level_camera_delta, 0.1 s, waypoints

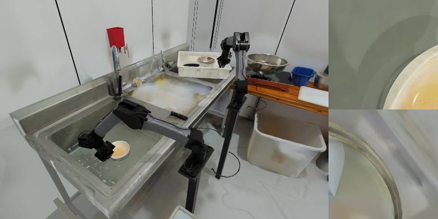R 515 555 1531, 3 96 28, 72 17 -68, 18. L -318 793 717, 5 91 41, 54 -37 75, 6. Camera 707, 0 55 84, 100 0 0

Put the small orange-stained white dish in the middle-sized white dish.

R500500500499499501502 L500497500499500499494
